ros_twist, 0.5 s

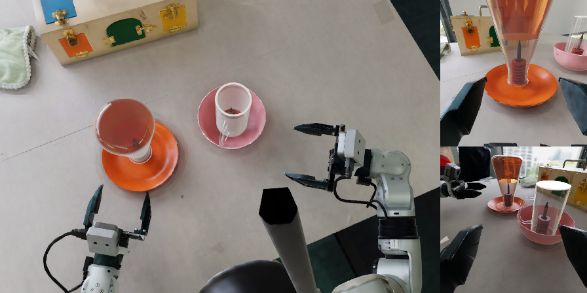R 266 -175 118, 49 87 -6, 87 -50 -3, 82. L 301 143 72, 88 -47 1, -47 -88 1, 81. Camera 82 30 925, 28 -10 -96, -32 -95 0

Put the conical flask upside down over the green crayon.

right_twist: {linear: {x: 0.000, y: 0.000, z: 0.000}, angular: {x: 0.00, y: 0.00, z: 0.00}}
right_gripper: {position: 0.082}
left_twist: {linear: {x: -0.001, y: 0.000, z: 0.001}, angular: {x: 0.00, y: -0.01, z: 0.00}}
left_gripper: {position: 0.082}
